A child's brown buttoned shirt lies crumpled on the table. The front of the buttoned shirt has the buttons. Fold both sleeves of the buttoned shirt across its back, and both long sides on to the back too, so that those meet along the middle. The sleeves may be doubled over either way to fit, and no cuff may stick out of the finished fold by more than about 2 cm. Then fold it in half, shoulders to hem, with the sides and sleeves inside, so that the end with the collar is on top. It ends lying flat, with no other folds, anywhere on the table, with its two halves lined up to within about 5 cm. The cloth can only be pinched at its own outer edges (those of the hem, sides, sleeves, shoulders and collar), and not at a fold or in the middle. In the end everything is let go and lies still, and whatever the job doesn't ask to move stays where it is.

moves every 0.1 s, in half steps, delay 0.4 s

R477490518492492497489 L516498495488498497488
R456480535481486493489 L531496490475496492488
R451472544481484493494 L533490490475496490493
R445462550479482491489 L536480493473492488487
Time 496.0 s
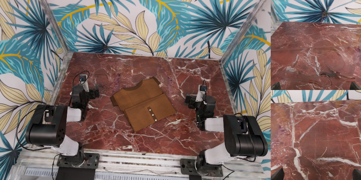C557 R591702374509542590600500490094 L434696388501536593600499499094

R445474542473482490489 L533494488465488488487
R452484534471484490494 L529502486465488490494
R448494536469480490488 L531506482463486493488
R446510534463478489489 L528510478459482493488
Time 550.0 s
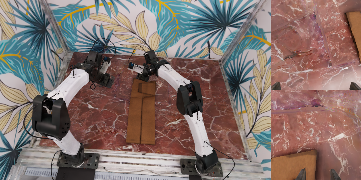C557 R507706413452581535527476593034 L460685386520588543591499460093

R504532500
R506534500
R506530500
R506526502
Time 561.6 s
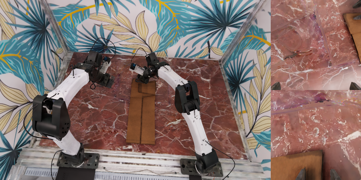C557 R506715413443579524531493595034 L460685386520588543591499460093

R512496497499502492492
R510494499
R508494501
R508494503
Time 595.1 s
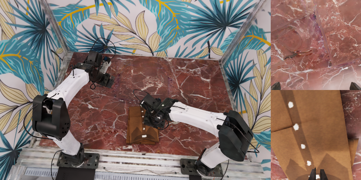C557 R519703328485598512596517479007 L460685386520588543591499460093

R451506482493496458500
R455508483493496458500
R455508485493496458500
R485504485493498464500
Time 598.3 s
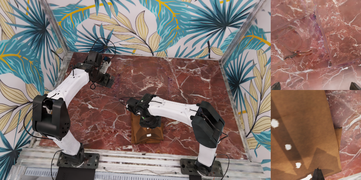C557 R527705326526597504596475485000 L460685386520588543591499460093

R554484496502494498500
R550484498502494498500
R544484499
R536486497500494496500
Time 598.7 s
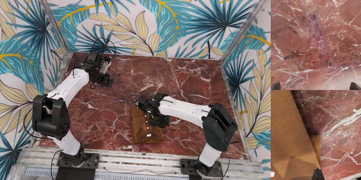C557 R537704326526597504596475485000 L460685386520588543591499460093

R532486496500496496500
R532486496
R534486496
R534486496
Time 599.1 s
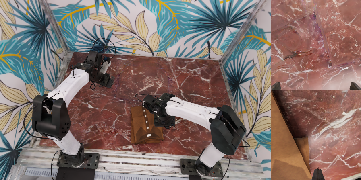C557 R543703326525597504596476485000 L460685386520588543591499460093

R528486494
R522488494
R516488493
R516488493
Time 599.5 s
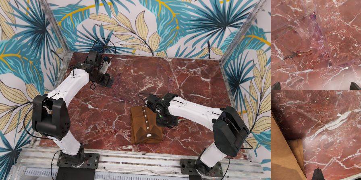C557 R546703327525597504596476485000 L460685386520588543591499460093

R516488493
R516488493
R514490493
R514492493
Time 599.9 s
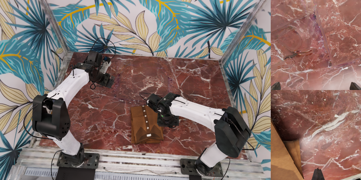C557 R547703327525597504596476486000 L460685386520588543591499460093

R512498493
R508500493
R504500496
hold
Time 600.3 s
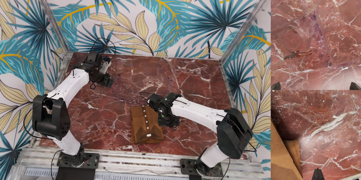C557 R548702327525597506596476486000 L460685386520588543591499460093

hold
hold
hold
R492506507503500516514
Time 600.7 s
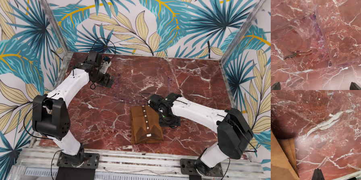C557 R549702326527596505596474487000 L460685386520588543591499460093

R485512511504500532507
R477518516507500546505
R461520521508498556500
R450522524508496562505
R444522526509494564500
R440518528511494565506
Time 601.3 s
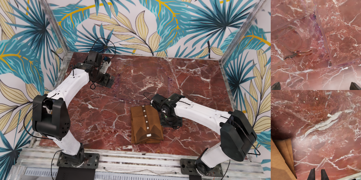C557 R551703326522597505597479486007 L460685386520588543591499460093

R438514531513494565500
R436514533513492563500
R436516535514492561500
R438524535513492547500
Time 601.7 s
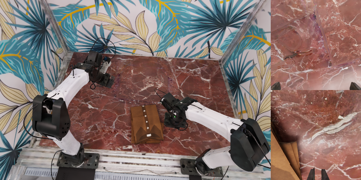C557 R550707327500600507599501483011 L460685386520588543591499460093

R442524532513492535500
R446518532512492527500
R454520529510494521500
R459520521507494518500
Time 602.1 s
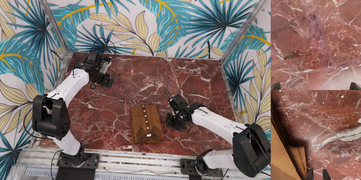C557 R548712328478597509596523482013 L460685386520588543591499460093

R463512519507494516500
R461504517505496514500
R457498515505496514500
R457496513505496514500
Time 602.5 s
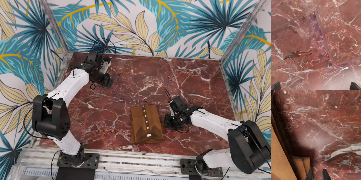C557 R545716330471595512594531483013 L460685386520588543591499460093

R457494513505498512500
R457492515505498512500
R457490517503500512500
R463490521505500512500
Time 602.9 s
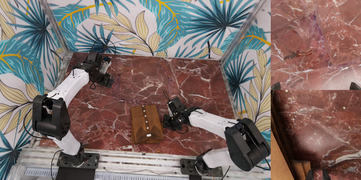C557 R543718330470595512594531485013 L460685386520588543591499460093

R466488525505500512500
R466486525507500512500
R466486525507498512500
R468488524507498512500
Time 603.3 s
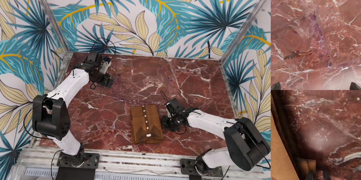C557 R541718328470595511594532486013 L460685386520588543591499460093

R468488526507498512500
R472488524507498512500
R477490516505498510500
R486492507503500508500
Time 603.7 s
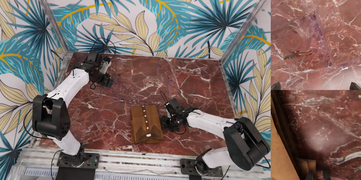C557 R541718328470595511594532485013 L460685386520588543591499460093

R492498501
hold
hold
R502502496
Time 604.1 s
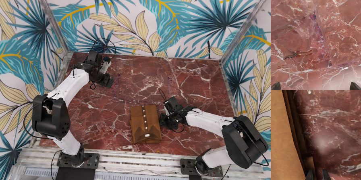C557 R538717332466593514593535487013 L460685386520588543591499460093

R504502496
R504502498
R504502498
R504502498
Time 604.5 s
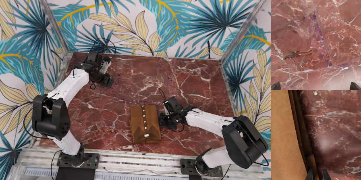C557 R537716332464592514592537487013 L460685386520588543591499460093

R504502498
R504502498
R504502498
R504502498
R504502498
R504502498
R504502498
R504502498
R514476493
R523448488
R543412491504500502525
R556386500510500503525
R570378499514500503540
R578382490512498501528
R583386482510498501540
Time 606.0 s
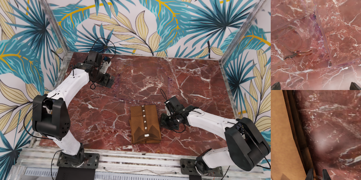C557 R539714330466593513592536485019 L460685386520588543591499460093

R583386482508496501529
R551422480504492502517
R520460478500488502500
R496492476496486500500
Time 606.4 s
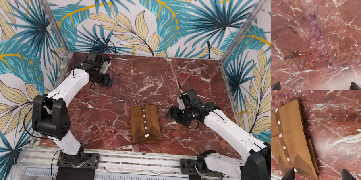C557 R551694333464590524590540483071 L460685386520588543591499460093

R493496484498490502500
R494494494500492502500
R494492498502494502500
R496492500
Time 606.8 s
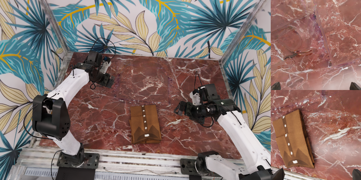C557 R560683332464589527590541483093 L460685386520588543591499460093

R496492502
R498492502
R498492504
R498494504
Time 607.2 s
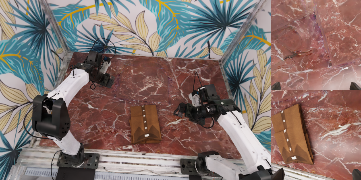C557 R560683330463590525590541485093 L460685386520588543591499460093

R498496502
hold
hold
hold
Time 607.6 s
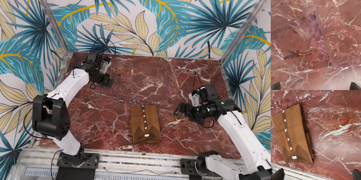C557 R559683331463589525590541486093 L460685386520588543591499460093

hold
hold
hold
hold
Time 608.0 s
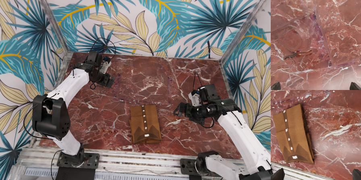C557 R559682331462589525590542487093 L460685386520588543591499460093

hold
hold
hold
hold
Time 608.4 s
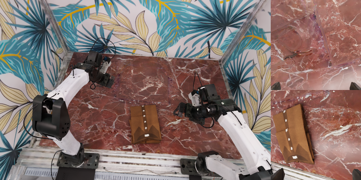C557 R559682331462589525590542487093 L460685386520588543591499460093

hold
hold
hold
hold
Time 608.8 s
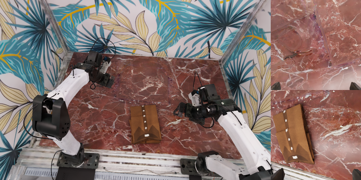C557 R559682331462589525590542487093 L460685386520588543591499460093

done
